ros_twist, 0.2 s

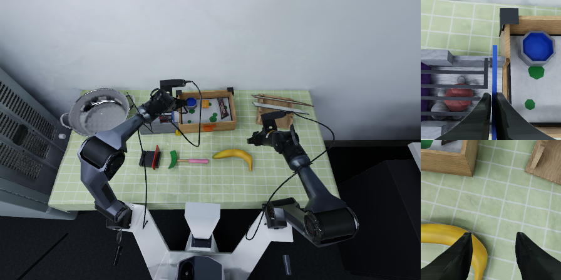R 277 -243 169, 52 11 -85, 22 -98 1, 35. L 423 119 173, 54 3 -84, 8 -100 1, 3. Camera -142 -29 938, 46 -2 -89, 0 -100 2

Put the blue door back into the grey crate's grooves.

right_twist: {linear: {x: 0.000, y: 0.000, z: 0.000}, angular: {x: 0.00, y: 0.00, z: 0.00}}
right_gripper: {position: 0.036}
left_twist: {linear: {x: 0.007, y: -0.003, z: -0.027}, angular: {x: 0.03, y: -0.01, z: 0.01}}
left_gripper: {position: 0.000}
